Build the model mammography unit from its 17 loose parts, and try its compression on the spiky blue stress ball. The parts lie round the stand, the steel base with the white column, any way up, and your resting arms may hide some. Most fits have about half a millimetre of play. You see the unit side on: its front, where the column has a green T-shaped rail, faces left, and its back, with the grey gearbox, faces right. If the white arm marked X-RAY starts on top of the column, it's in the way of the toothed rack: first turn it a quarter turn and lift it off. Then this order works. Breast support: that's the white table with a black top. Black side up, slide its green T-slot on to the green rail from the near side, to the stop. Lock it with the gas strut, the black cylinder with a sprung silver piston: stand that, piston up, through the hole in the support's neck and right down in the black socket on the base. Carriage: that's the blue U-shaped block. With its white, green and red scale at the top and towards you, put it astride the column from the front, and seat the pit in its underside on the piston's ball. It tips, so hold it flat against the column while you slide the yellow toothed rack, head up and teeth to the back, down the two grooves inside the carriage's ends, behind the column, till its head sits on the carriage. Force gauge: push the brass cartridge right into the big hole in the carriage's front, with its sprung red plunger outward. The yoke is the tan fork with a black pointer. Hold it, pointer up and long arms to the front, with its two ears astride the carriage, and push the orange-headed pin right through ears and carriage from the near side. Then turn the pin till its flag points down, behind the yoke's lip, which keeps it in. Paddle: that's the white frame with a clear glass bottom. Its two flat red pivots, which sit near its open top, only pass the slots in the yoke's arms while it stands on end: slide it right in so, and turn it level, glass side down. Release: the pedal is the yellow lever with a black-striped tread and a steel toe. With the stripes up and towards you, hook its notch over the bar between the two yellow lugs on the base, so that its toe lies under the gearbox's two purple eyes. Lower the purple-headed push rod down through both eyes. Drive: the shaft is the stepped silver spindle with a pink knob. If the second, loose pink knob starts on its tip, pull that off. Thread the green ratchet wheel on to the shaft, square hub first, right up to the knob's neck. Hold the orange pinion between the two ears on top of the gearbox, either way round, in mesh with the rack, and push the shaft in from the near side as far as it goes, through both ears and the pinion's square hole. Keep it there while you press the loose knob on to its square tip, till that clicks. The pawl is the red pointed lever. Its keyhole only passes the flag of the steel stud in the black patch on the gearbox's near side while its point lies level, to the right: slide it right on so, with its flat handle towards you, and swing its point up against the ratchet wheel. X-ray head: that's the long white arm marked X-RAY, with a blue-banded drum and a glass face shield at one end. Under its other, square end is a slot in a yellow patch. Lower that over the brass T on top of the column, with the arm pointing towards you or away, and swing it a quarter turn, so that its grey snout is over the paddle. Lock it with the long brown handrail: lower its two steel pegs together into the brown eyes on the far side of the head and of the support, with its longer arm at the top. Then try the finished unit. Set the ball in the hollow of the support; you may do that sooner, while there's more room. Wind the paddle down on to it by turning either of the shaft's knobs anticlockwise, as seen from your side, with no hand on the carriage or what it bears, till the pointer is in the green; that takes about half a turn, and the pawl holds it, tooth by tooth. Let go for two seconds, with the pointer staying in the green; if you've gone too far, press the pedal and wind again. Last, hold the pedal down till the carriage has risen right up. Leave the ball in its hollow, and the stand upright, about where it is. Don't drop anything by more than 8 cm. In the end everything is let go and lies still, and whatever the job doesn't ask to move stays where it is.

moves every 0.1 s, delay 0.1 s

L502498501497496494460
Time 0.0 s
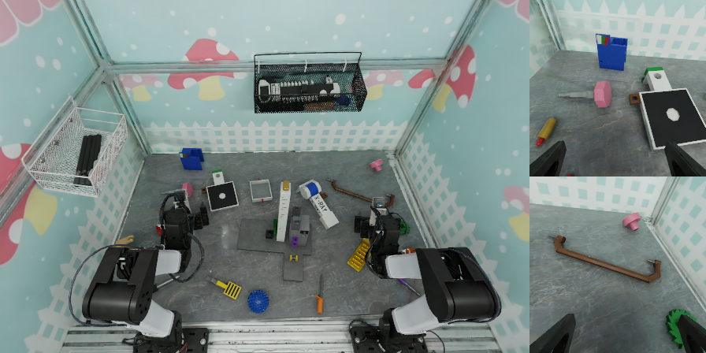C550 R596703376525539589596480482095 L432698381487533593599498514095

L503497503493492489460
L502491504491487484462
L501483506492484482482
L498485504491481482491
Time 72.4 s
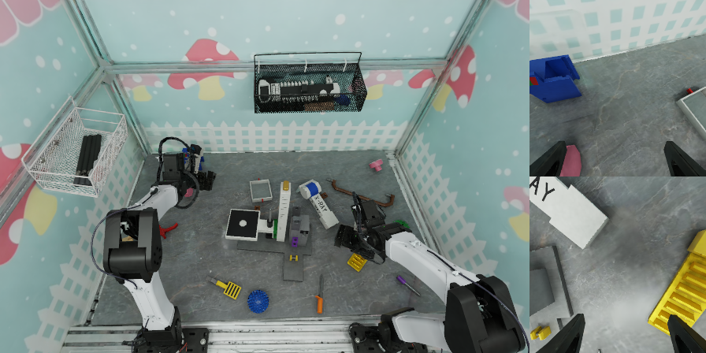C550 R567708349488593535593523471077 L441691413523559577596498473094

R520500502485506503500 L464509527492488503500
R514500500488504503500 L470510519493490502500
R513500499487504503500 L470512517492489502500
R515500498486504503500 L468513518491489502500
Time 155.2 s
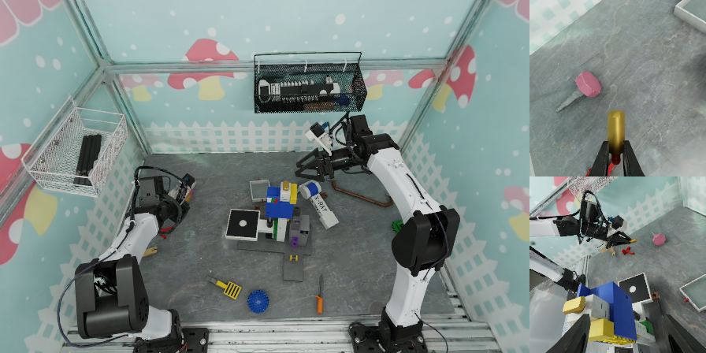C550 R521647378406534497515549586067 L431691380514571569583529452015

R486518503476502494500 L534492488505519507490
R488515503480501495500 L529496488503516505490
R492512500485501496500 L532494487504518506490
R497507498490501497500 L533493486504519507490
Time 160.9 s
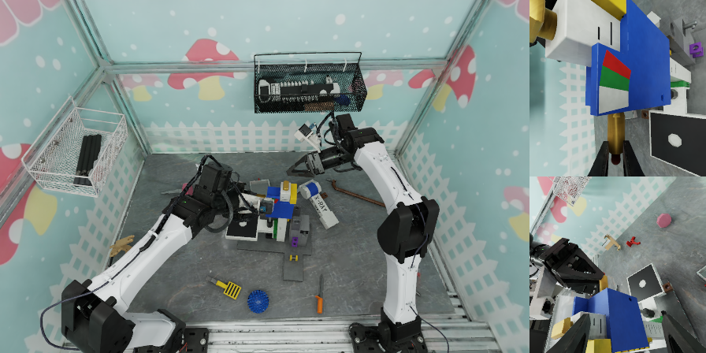C550 R517652380408538490520568571067 L492661364556560557494571430016

L502500499497500499490
L504500499495500500490
L505500499496499500490
L504502498496499501490
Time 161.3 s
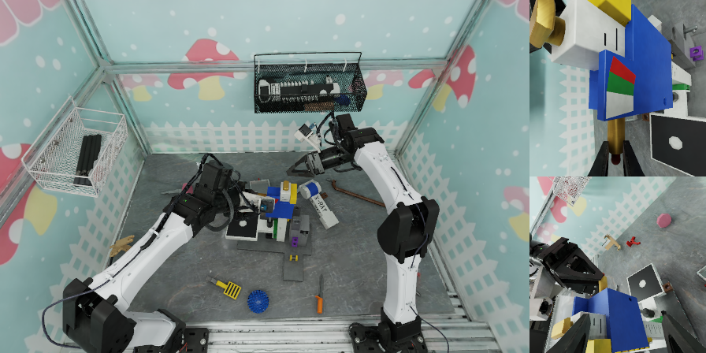C550 R517652380408538490520568571067 L492660364557560556495571429016

L503503496501500500490
L504503497504501500490
L505503496505501500490
L506502496506501500490
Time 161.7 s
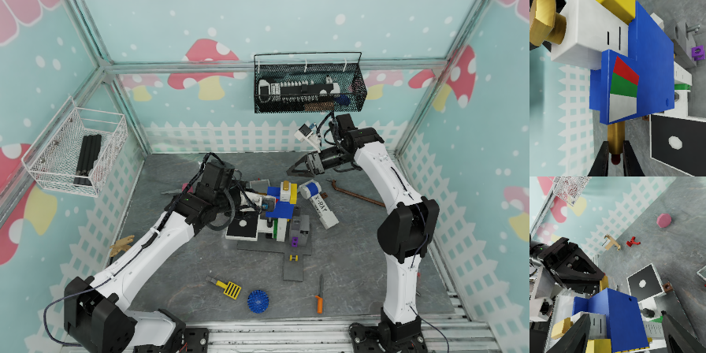C550 R517652380408538490520568571067 L493660365556560557496571429016

L508500495502502499490
L509500495498502499490
L509500495497503499490
L509500495498503499490
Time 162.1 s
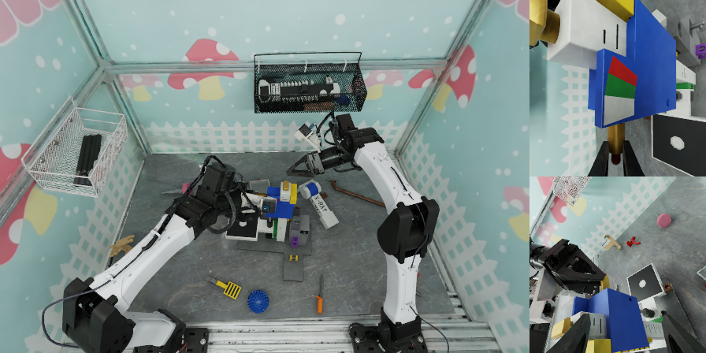C550 R517652380408538490520568571067 L493661365554560559496572431016

L509500495499503499490
L509500495499503499490
L509500495499504499490
L509500495499504498490
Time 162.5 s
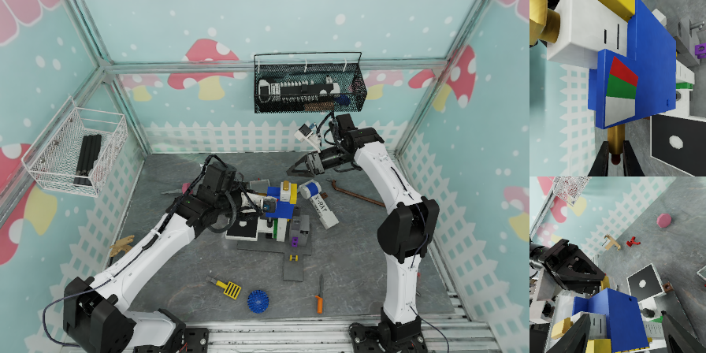C550 R517652380408538490520568571067 L493661365554560559496571430016

L509500495499504498490
L508500495499504498490
L508500495499504498490
L508500495499504498490
L508500495499504499490
L508500495499504499490
L508500496500504499490
L508500496500504498490
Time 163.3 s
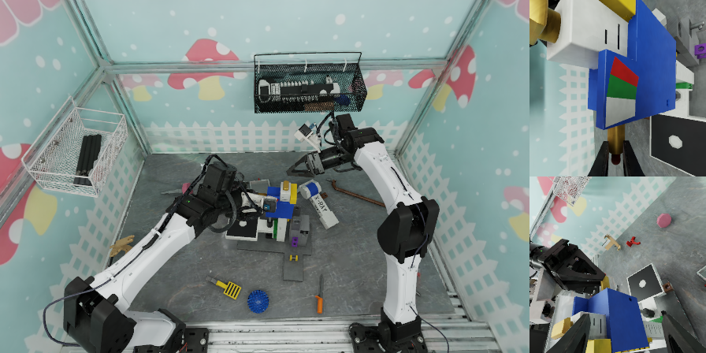C550 R517652380408538490520568571067 L493661365553561559496571430016

L508500495500504498490
L505500496500504498490
L502500496500504498490
L499500497500505498490
L496500497500505498490
L494500497500505497490
L491500497500504498490
L491501498500503499490
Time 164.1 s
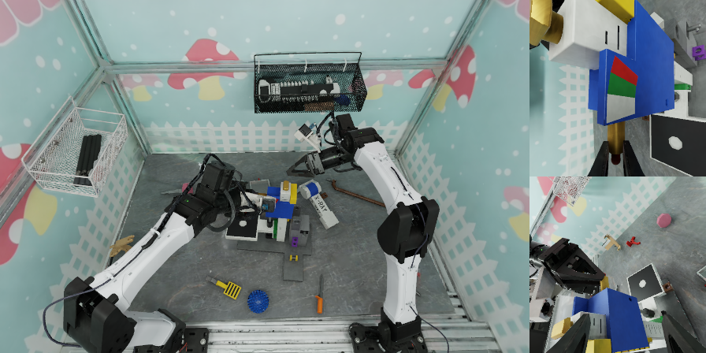C550 R517652380408538490520568571067 L493660365556560557496571429016

L492501498
L492502498
L492502498
L492502498
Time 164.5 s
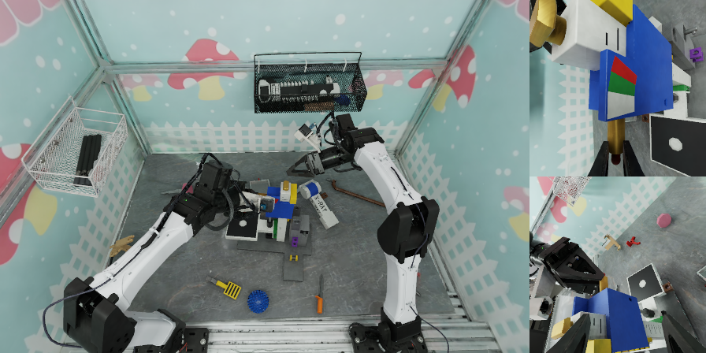C550 R517652380408538490520568571067 L492660364558560556495571429016

L492502498
L492502499
L492501500
L493500501
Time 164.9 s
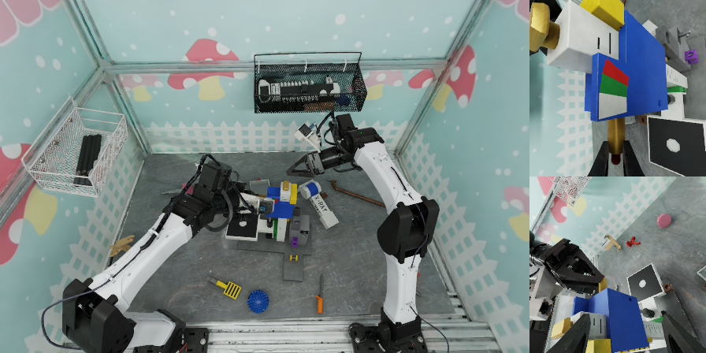C550 R517652380408538490520568571067 L493661363560559554494570429016

L494500502
L495501502
L496503503500497501490
L496503503
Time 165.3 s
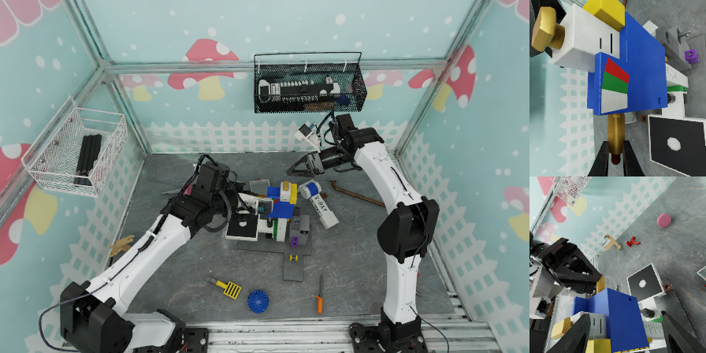C550 R517652380408538490520568571067 L492660363560559554494571430016

L496503503
L497501503
L498500503
hold
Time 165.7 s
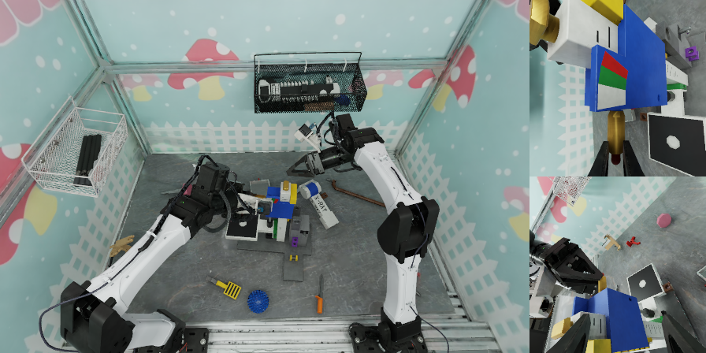C550 R517652380408538490520568571067 L491661363559559555494571430016

hold
hold
hold
hold
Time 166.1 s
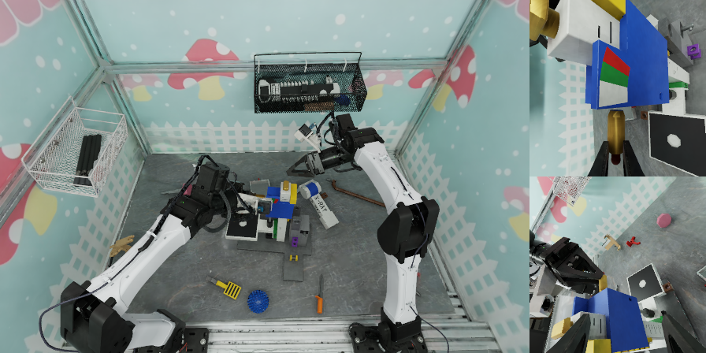C550 R517652380408538490520568571067 L491661364558559556494571430016

hold
L504500498499500501490
L507501498
L507501498498500502490
